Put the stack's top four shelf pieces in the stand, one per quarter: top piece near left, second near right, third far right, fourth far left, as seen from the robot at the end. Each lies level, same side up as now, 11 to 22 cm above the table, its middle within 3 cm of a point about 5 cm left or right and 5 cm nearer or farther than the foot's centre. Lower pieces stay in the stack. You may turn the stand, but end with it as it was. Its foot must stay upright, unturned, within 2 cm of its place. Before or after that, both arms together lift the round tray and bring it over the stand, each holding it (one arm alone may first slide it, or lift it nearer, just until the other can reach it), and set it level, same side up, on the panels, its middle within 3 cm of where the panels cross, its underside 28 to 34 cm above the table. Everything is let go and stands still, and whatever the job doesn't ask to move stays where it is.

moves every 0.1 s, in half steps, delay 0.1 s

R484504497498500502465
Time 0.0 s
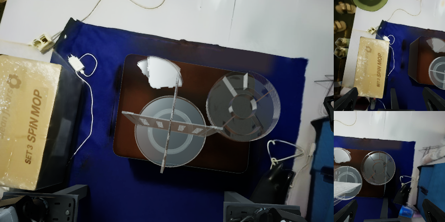C581 R583605271504588547600500491095 L404605280501587549600500498095

R471508492496498502465
R445516486494498506481
R426520476491498507500
R428516472493500507500
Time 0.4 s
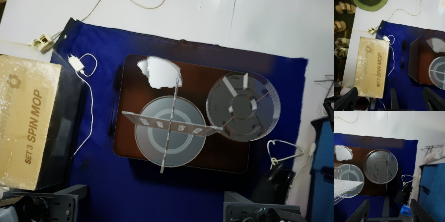C581 R577608270502589545600501494060 L404605280501587549600500498095

R428516470493502507500
R428520468491504509500
R422524468487504509500
R448516474489508507500
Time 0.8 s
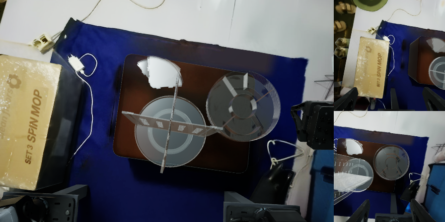C581 R564610267496591542600505499059 L404605280501587549600500498095

R450516474492508505500
R444520471490508505500
R426524468487504507500
R450516476492506505500
